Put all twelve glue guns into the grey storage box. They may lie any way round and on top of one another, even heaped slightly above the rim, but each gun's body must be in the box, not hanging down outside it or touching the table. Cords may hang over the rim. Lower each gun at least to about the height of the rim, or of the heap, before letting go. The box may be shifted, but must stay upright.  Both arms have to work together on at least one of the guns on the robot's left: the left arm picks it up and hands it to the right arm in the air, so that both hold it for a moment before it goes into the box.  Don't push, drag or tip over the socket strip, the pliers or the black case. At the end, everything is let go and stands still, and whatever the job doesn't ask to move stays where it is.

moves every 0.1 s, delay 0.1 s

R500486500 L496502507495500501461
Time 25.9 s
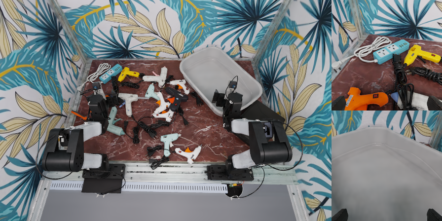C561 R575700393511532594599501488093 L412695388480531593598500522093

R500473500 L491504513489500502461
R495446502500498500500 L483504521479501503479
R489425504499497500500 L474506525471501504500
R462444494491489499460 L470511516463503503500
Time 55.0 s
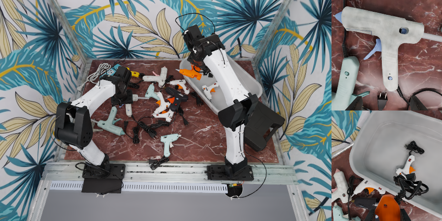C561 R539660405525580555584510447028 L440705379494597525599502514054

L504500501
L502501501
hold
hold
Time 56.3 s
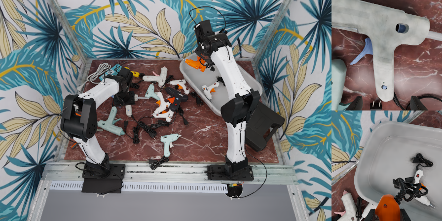C561 R549664422523575561577525441028 L442714380498599515599499514054

R536506581523505511490 L497526503494500500500
R538513574521504509490 L497524501495501500500
R539523569518503507490 L497523501496501500500
R526546551508501505490 L496523500496500500500
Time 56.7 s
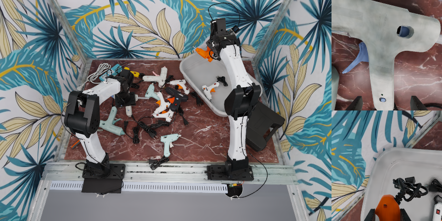C561 R566669443524566571568541439028 L442719381500599512599499515054

R513567535498499503490 L495525498495500501500
R498582519488498502490 L495527495495500501500
R487588510483497501490 L494527494495500501500
R479582499483497501490 L494527492495500501500
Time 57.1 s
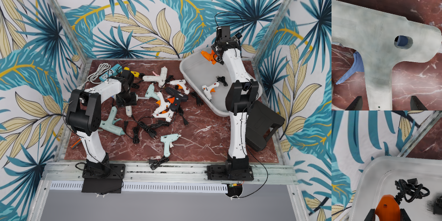C561 R574689452525570567565539435028 L442722383500599513599498515054

R473571489483498502490 L494527493495500501500
R468567480482498502490 L494524492494500502500
R467571478481499501490 L494520492494500502500
R473565480484500501490 L494517491494500502500
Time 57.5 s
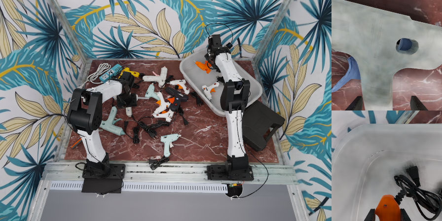C561 R567708450523580556566529431028 L442725383501599513599497515054

R480554484488500500490 L494515491495500502500
R488545486490501500490 L494515491495500502500
R493548486490502500490 L494514491495500501500
R495546486490501500490 L495510494496501501500
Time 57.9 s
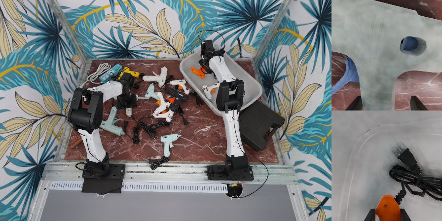C561 R561716448522583551567526430028 L442728382500599511599498515054

R495545486490501500490 L497504497
R495544485490500500490
R495543485489500500490
R496542485489500500490
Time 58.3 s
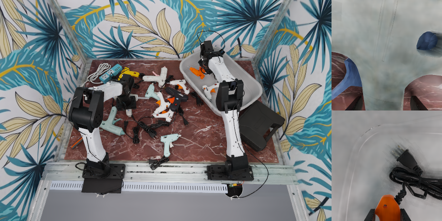C561 R561717449523582552566526430028 L441730381499600509599500514054

R496542484488500500490
R497539484489500500490
R498535482488500500490
R500533482489500501490
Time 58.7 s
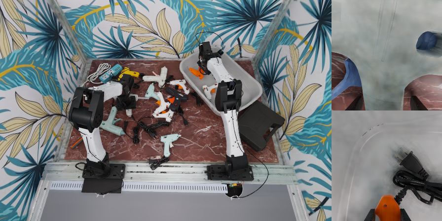C561 R560718450524581553566526430028 L441730381499600509599500514054

R500533482489500501490
R500533482488500501490
R501532482488500502490
R501532482488500503490
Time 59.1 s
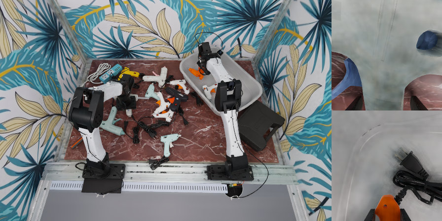C561 R560719450525581553566526430028 L441730381499600509599500514054

R501532482488500503490
R500532482488500503490
R500532482488500503490
R500532482488500503490
R500532482488500503490
R500500500500500500490 L500500500
hold
hold
hold
R501502499
R500502499
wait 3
R501501500500500500522 L500499501500500500460
R501501500500500500522 L500499501500500500460
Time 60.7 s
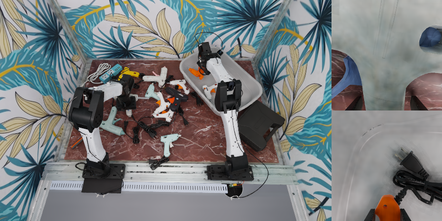C561 R560719450525581553566526430029 L441730381499600508599500514045

R501501500500500500519 L500499501500500500464
R501490506504500499500 L500499501500500500469
R501480509506500499500 L500499501500500500468
R501479510507500499500 L500499501500500500468
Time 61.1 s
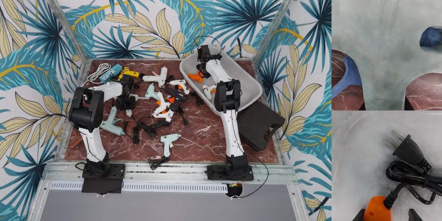C561 R560725447524585548567521428049 L441730381499600508599500514032

R501465507508501499500 L500487501
R499452505509501500500 L500474501
R498431499511501500500 L500457501
R496411495512500500500 L500442505503500500490
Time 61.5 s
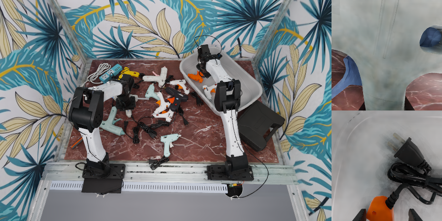C561 R560722447524584549566523429049 L440728379499600505599501514032

R491402488512498504523 L501421507507500499490
R484404482510495507523 L501408505508500499490
R472413470506488515513 L501400502507500499490
R461421458503481521500 L500399499506500499490
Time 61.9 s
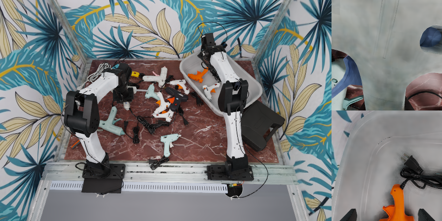C561 R558696445520579559566533433072 L441707382500600509599499514032

R451429447500474528500 L513407497514502493490
R444433441499469532500 L525415494521504487490
R439436440499464534500 L539431490529507480490
R438439439499462536500 L550439495536510475490
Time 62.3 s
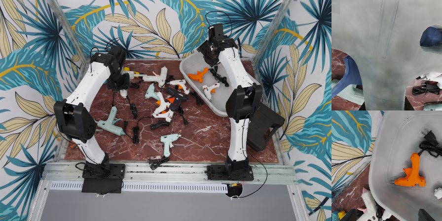C561 R546675431487578561568552448072 L444681382507597523599491512032

R438440437499460536500 L556451496540513471490
R440439436499459536500 L558456501543514468490
R440436434500459536500 L560455510546515466490
R440432431501458537500 L563449517549517464490
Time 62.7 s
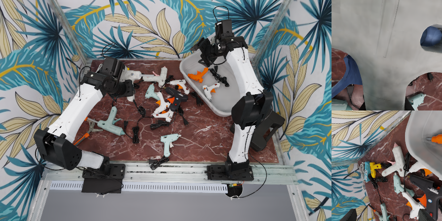C561 R528659416443567547560574469072 L456674373532583545594467494032

R443428430503459537500 L565440522551519464490
R444424429504459537500 L566433522552520463490
R453432437505464531500 L563427518553521464490
R463442448505470526500 L561421513554522464490
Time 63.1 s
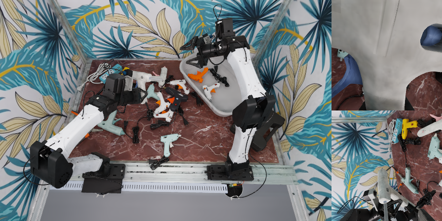C561 R512644400412543521541590485072 L472676373559556558580449469032

R479455465506480518500 L559418507554523464490
R489466477506488512500 L558418503555525464490
R495474484506492508500 L558422497555526465490
R496478487505494506500 L556424491556527466490
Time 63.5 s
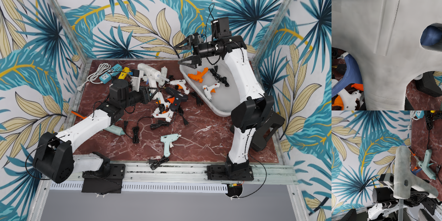C561 R506636392405529506529595491072 L485670376577525558561445443032

R497479488505495505500 L549425487553525468490
R497481489505496505500 L541425483550522470490
R497485490504497504500 L528430480543517475490
R498489492503498503500 L515435480536512479490
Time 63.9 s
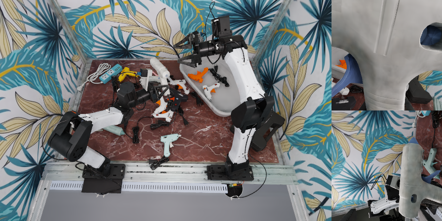C561 R505633391404526504526596494072 L498667378588498547540452422032

R499494495 L505436481529507483490
L499441484524504485490
R500505502 L499450487520503488490
R500506502 L499456489517502490490
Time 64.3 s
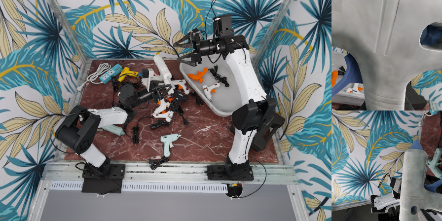C561 R505630388403523503523597498072 L501661376591484539531460414032

R500504502 L499460490516502491490
R500502501 L499463492514501492490
L499468493512501492490
L498476494509500494490
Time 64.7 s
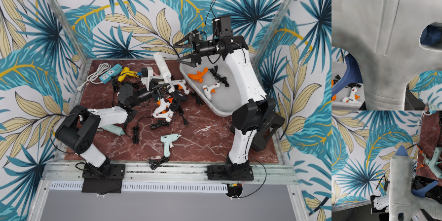C561 R505631389403524503524597496072 L501655374591478536527465410032

L497484496507500496490
L498491498504500498490
L498495499
L499498500
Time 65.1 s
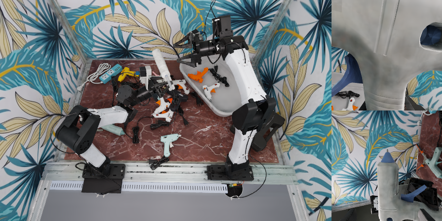C561 R505631389403524503524597496072 L501651373590472534525470408032

hold
hold
hold
hold
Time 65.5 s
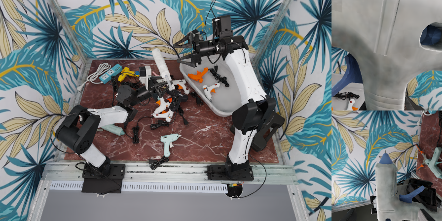C561 R505631389403524503524597496072 L501650373590471533525471408032

hold
R488503500501500499500
R477505499
R466506498
R463504498
R468500501
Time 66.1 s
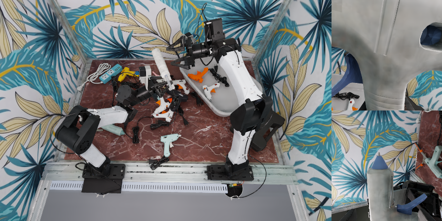C561 R497634387403526501526597495072 L501650373590471533525471408032

R473498504503503501500
R477497506503503501500
R479500507502503501500
R485502507
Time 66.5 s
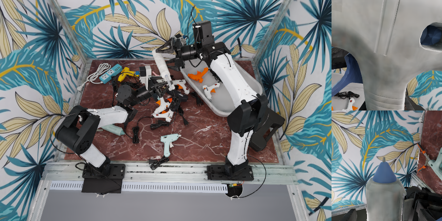C561 R487634386403526501525597497072 L501650373590472534525470408032

R492504508
R497506509499502500460
R498507508499501499460
R499507508499501499460
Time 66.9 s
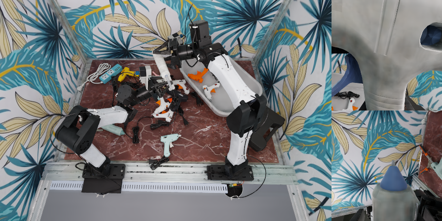C561 R485634386403525503525597497047 L501650373590471534525471408032

R499505508500501500461 L500503500
R499505507500501500461 L501503499
R499504507500501500461 L501503499
R499504506 L501503499
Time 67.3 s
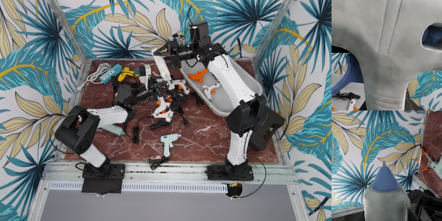C561 R485634387403525502525597497041 L501650373589471534526471408032

R499502505 L500502499
R500501504
R500501503
R500501502 L501500498
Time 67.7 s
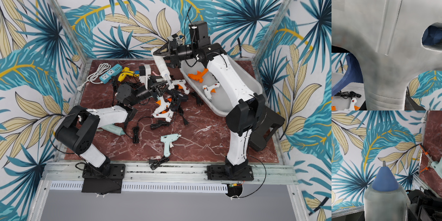C561 R484635387403524501524597496041 L500650374589472535527470408032

R500501502 L501500498
R500501502 L501500498
R500501502 L501500498
R500501502 L501500498
R500500502 L501500498
R500501502 L501500498
R500501502 L501500498
L501500498
hold
R501500502 L501500498501500499526
R502500502 L501500498501500499526
R503500503 L489504494500500499523
R502498497 L476513494
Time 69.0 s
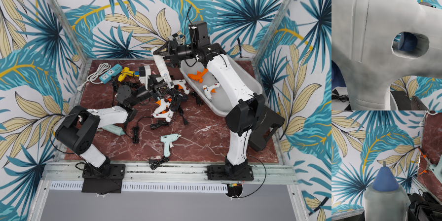C561 R484635388403525504525597497041 L501649372589469534525472408056

R512498499500500499490 L462521499495496503500
R526494504501503498490 L453525504492494506500
R530501514502511491490 L454532531485486511500
R527507517500516486490 L457544557476479516500
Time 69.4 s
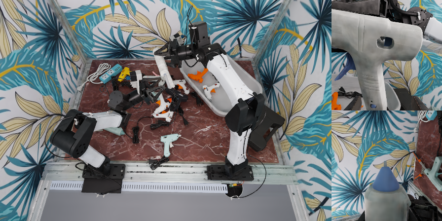C561 R487639393405530511530595497040 L490651370588469536529475408057

R524512516501521480490 L457563573466472523500
R522516516501524476490 L451575578460468527500
R529519515501526472490 L440582567458466530500
R535519514501527470490 L430588553456467532500
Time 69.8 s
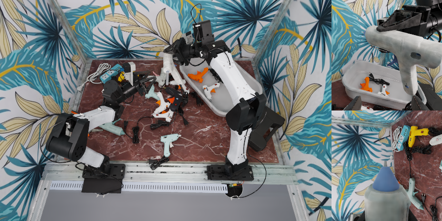C561 R497647404422550537550586490040 L479658388580489559553468421057

R544516510502527468490 L422592532454469534500
R551513507502527467490 L417592513452471535500
R556506502503525466490 L414588489451475536500
R559501498504525465490 L412583469449478536500
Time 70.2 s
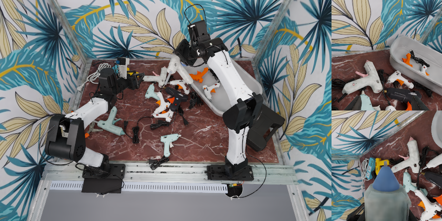C561 R510655412458570558572564474040 L460674401558529576581469451057

R561494492504523464490 L413579447447482535500
R561489488504522464490 L416576431446485534500
R550485486503517470490 L423571415445490531500
R541485485502513476490 L429565405445493528500
